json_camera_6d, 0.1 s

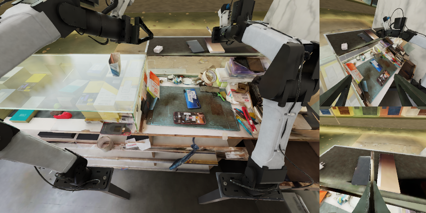R 284 -370 663, -14 -42 90, 99 -13 9, 7. L -63 -241 434, 72 -17 67, 68 35 -64, 91. Camera 549, -2 -64 -77
{"right": {"position": [0.284, -0.370, 0.663], "rotation": [-0.081, -0.896, -0.437, 0.987, -0.132, 0.089], "gripper": 0.007}, "left": {"position": [-0.063, -0.241, 0.434], "rotation": [0.127, -0.924, -0.362, 0.682, 0.346, -0.645], "gripper": 0.091}}

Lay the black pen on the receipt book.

{"right": {"position": [0.316, -0.391, 0.681], "rotation": [-0.032, -0.903, -0.429, 0.999, -0.043, 0.016], "gripper": 0.002}, "left": {"position": [-0.092, -0.232, 0.439], "rotation": [0.166, -0.887, -0.431, 0.780, 0.385, -0.493], "gripper": 0.092}}
